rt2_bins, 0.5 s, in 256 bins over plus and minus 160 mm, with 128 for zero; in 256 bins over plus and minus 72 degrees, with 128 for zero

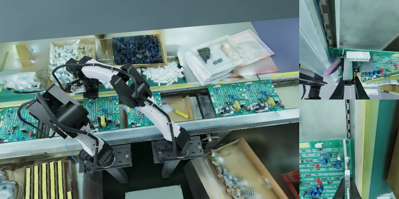R 313 218 269, 1 10 -100, 100 -4 0, 6. L 165 237 273, 10 -52 -85, 99 16 2, 15. Camera -202 3 1106, 49 -7 -87, -12 -99 1

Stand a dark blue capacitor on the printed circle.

0 128 130 131 129 126 128 255 128 128 128 128 128 128 255
